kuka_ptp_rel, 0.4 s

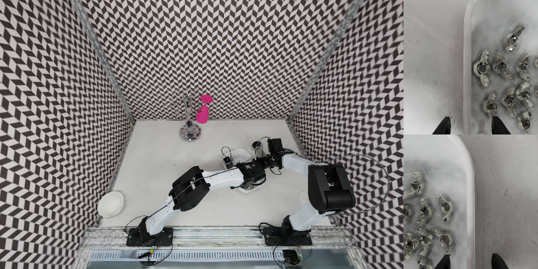R joints 3 95 50 -20 -20 -15, 349 -222 50, 36 37 -85, 43 -88 -20, 39. L joints -66 132 103 -51 -31 -92, 274 -93 52, 52 7 -85, 43 -88 19, 38. Camera -114 67 885, 63 0 -78, 0 -100 -1

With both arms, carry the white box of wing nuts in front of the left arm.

R: PTP_REL {A1 -0.13, A2 -0.01, A3 -0.08, A4 0.06, A5 -0.19, A6 0.20}
R: GRIP(0.0)
L: PTP_REL {A1 -0.03, A2 -0.11, A3 -0.24, A4 0.08, A5 0.04, A6 -0.23}
L: GRIP(0.0)
